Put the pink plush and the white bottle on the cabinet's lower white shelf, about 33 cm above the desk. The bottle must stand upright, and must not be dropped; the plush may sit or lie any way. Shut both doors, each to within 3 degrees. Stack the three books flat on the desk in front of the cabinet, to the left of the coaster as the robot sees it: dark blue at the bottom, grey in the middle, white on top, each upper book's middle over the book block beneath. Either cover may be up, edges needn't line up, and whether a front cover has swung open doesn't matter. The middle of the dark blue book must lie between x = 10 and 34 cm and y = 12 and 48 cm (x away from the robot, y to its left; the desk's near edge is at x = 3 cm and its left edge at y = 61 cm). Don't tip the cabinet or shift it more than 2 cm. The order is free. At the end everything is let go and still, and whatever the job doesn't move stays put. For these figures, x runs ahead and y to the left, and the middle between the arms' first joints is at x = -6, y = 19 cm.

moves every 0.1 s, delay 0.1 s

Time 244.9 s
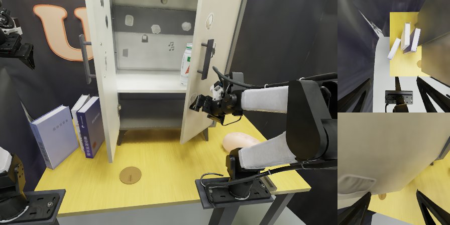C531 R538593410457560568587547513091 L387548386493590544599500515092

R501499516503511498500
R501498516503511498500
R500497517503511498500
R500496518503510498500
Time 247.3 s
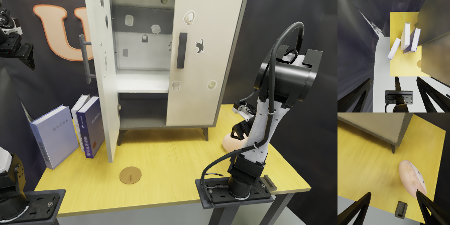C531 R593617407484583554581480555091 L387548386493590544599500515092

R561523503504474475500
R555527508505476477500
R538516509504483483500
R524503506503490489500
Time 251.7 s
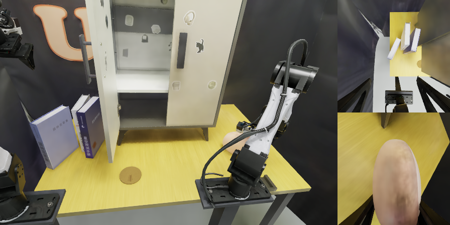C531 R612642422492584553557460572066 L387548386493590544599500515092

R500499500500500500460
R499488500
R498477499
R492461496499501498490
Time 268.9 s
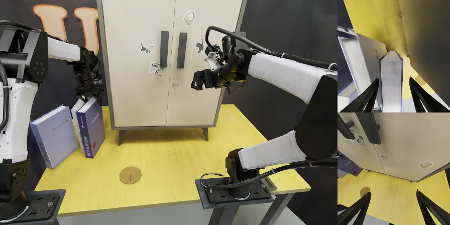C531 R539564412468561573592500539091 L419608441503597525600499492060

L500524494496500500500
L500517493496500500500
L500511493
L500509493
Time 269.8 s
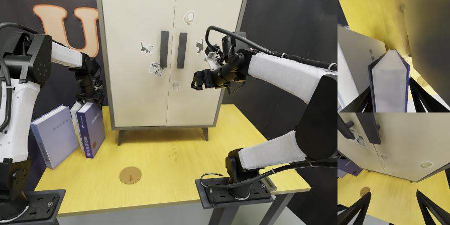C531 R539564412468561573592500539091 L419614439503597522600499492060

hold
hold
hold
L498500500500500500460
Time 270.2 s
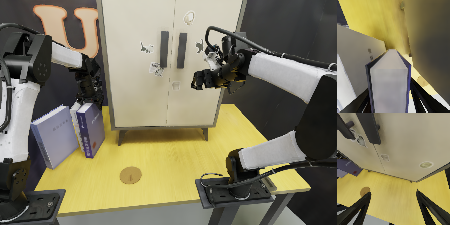C531 R539564412468561573592500539091 L419614439503597522600499492060

L495500500500500500460
L496499501500500500460
L499499500500500500463
L499499500500500500462
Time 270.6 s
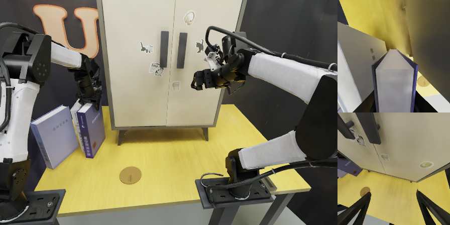C531 R539564412468561573592500539091 L418614439503598522600499493038

L499499501500500500462
L500488498
L501477495
L505465485501500498490
L508454474502499497490
L513447461505498497490
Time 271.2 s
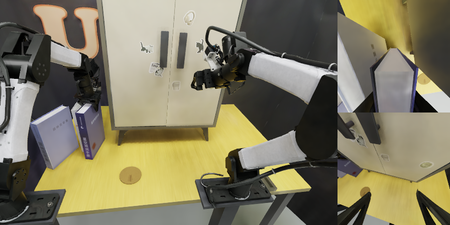C531 R539564412468561573592500539091 L417614434502599516600499493038

L518440454507497498490
L520438452510496501490
L523442452511497504490
L523455452509497511490
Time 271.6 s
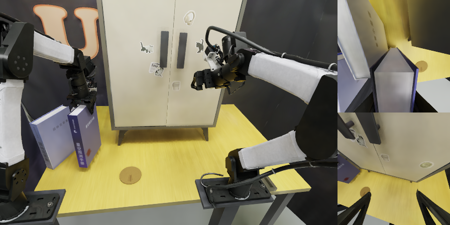C531 R539564412468561573592500539091 L421604415501599515600500494038

L521467452507497518490
L523479460508500525490
L523485469509503529490
L522489479512506531490
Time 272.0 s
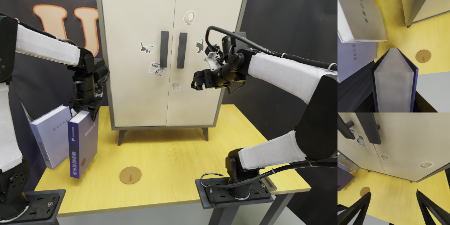C531 R539564412468561573592500539091 L431603398481597514597521487038

L520491485515508532490
L517498485516511532490
L514504484517514533490
L511504483519517531490
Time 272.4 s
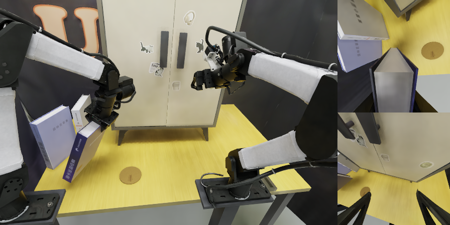C531 R539564412468561573592500539091 L441608388459588524584547474038

L511501486523520529490
L510498489525522527490
L509497490526524526490
L504496493527525526490
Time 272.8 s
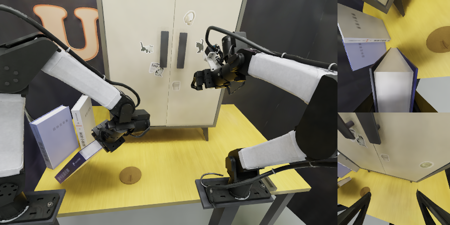C531 R539564412468561573592500539091 L446616378448573545564568464038

L501494496528526525490
L499497498529527524490
L500501499529528524490
L502511499526526521490
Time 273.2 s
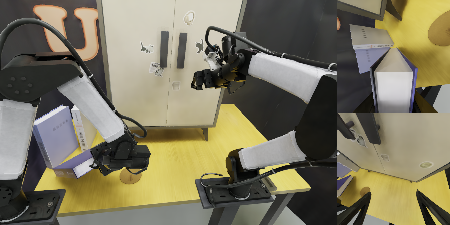C531 R539564412468561573592500539091 L445626371450554568541583463038

L503518499523524517490
L505521501520519512490
L505521503517516510490
L505514506515512508490
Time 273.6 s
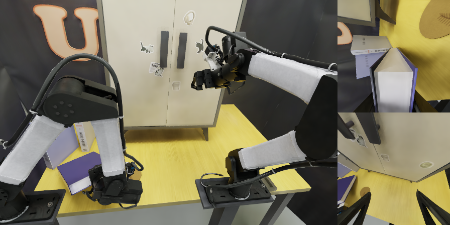C531 R539564412468561573592500539091 L444641368457542580527591467038

L507512507513510506490
L509508506509507504490
L511506505506505502490
L512501503504504500490
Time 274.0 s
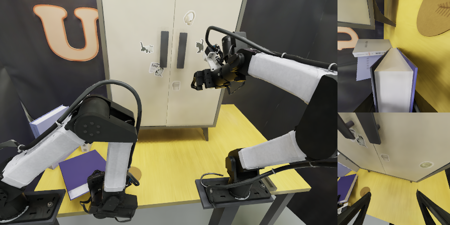C531 R539564412468561573592500539091 L442646369459532585520594474038

L512499502503504499490
L512498502503503499490
L512497502502503500490
L513497502502503499490
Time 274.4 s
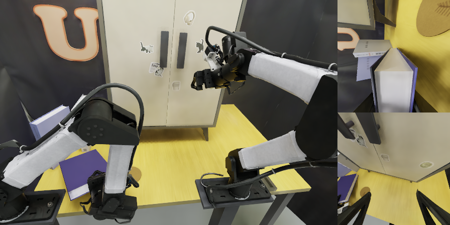C531 R539564412468561573592500539091 L442647369459532586519595474038

L512497502502503499490
L512497502502503499490
L511497501502503499490
L509497501502503499490
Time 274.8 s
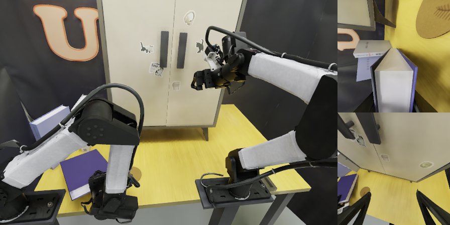C531 R539564412468561573592500539091 L444647370460532586520595474038

L506497501
L503497501
L501497501
L501497501
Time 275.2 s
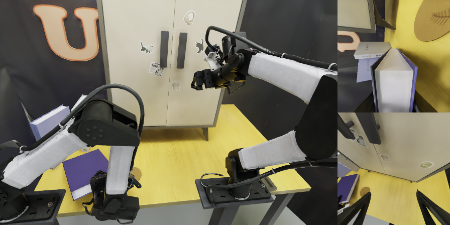C531 R539564412468561573592500539091 L445647369461532587520595474038

L501497501
L500497501
L500497501
L500497501
L500497501
L500497501
L500497501
L500497501
L499500501498500498540
L499502501494500495540
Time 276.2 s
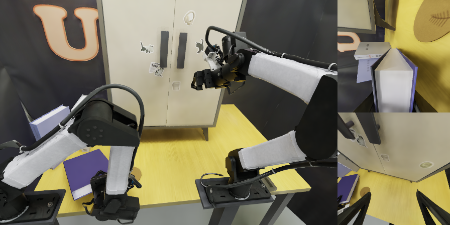C531 R539564412468561573592500539091 L445647370463531587520595475044

L498507501489499493540
L495512500483498492516
L492518499479498492510
L491521498476499492500
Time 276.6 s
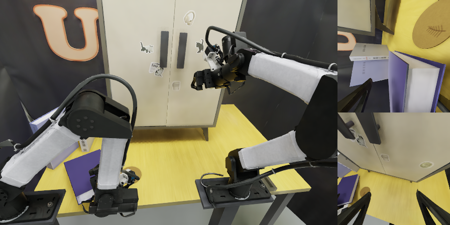C531 R539564412468561573592500539091 L447646371469541586533589469091

L491523496475500493500
L491524495474500492500
L496524488476500493500
L502523481478501494500
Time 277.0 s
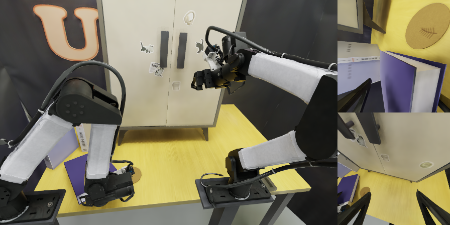C531 R539564412468561573592500539091 L446650372474558577541579454091

L510522474480500493500
L515521471482499491500
L523520470484498488500
L528519471485496485500
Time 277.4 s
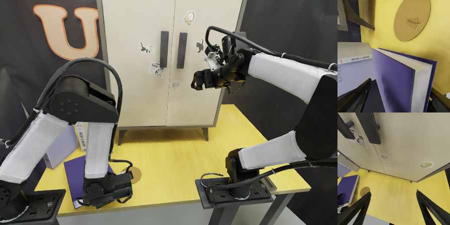C531 R539564412468561573592500539091 L448653365476568570539572443091

L525508477488495487500
L519498482490494490500
L509482493490491491500
L502474501487488492500
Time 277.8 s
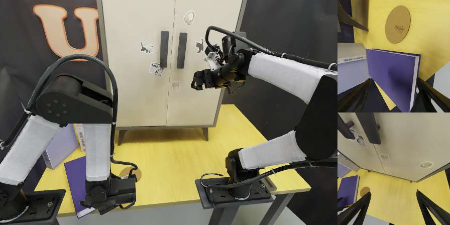C531 R539564412468561573592500539091 L452650361479572566544568441091

L489470513483484491500
L477471523480481491500
L471474526478482491500
L471477525478486490500
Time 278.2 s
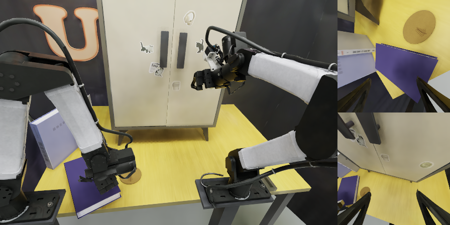C531 R539564412468561573592500539091 L443635370469578554560560447091

L475478525479489488500
L476478526480491486500
L475476527481492484500
L474475529483493482500
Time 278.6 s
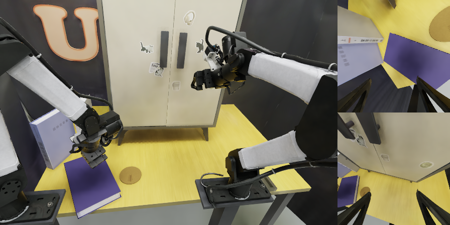C531 R539564412468561573592500539091 L428624381465586537572550452091

L473472530485494479500
L472471531487495477500
L470469532490496476500
L469467534493497474500
